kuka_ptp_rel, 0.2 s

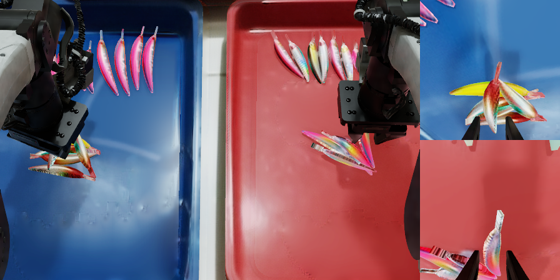R joints 1 139 117 -72 0 3, 454 -225 18, -6 0 -100, -4 -100 0, 30. L joints -3 130 106 -68 0 20, 429 212 37, -3 0 -100, -38 -92 1, 28. Camera 10 3 859, 46 -1 -89, -1 -100 0

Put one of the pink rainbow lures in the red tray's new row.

R: PTP_REL {A1 0.00, A2 0.38, A3 0.67, A4 -0.59, A5 0.01, A6 0.16}
R: GRIP(28.4)
L: GRIP(27.9)
